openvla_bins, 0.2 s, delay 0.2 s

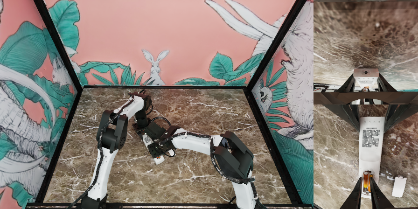R -8 239 894, -26 47 84, 84 -32 44, 19. L -60 175 969, 15 84 51, 87 -36 34, 48. Camera 881, 0 -63 -78

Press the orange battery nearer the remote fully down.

128 127 127 128 127 129 50 128 128 128 128 128 128 84
